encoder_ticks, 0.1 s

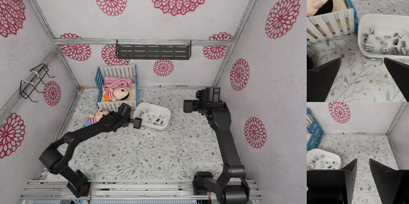R joints -1 69 74 -44 -1 0, 353 -306 279, 77 1 -64, 0 -100 -1, 24. L joints -36 95 63 -20 -12 -16, 366 79 108, 60 -20 -77, -28 -96 2, 86. Camera -126 -65 881, 63 0 -77, -1 -100 0
2037,2839,2886,1548,2034,2051,24,1634,3128,2769,1818,1917,1863,86

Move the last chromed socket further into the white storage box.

2037,2839,2886,1548,2034,2051,26,1539,3203,2746,1879,1881,1817,86
